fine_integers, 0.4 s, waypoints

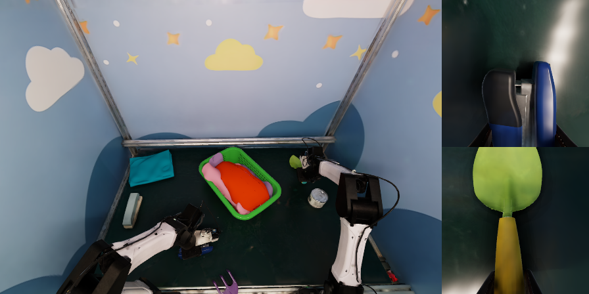R 505 -371 28, 41 -6 -91, -4 -100 5, 26. L 178 160 20, 4 -24 -97, -98 -22 1, 50. Camera -74 61 849, 70 -1 -71, -2 -100 -1
50526,-37081,2781,30184,-415,6543,2645,17774,15951,1993,23193,-18505,2770,5007

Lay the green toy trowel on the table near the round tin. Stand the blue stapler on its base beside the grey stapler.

52737,-36682,1953,30466,-154,7753,0,17775,15965,1986,23200,-18508,2766,756
